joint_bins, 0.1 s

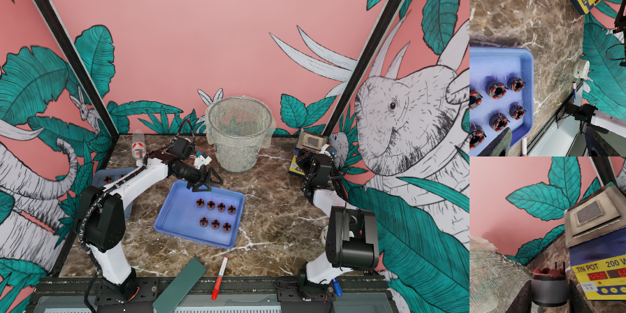R joints -6 90 46 28 -5 45, 471 -353 194, 96 -5 -27, -23 -69 -69, 34. L joints -29 104 83 -44 47 -29, 323 21 174, -5 -79 -62, -9 -61 79, 70. Camera -125 -23 900, 63 -4 -77, -1 -100 4

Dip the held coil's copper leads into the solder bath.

129 123 117 137 121 122 61 128 128 128 128 128 128 197
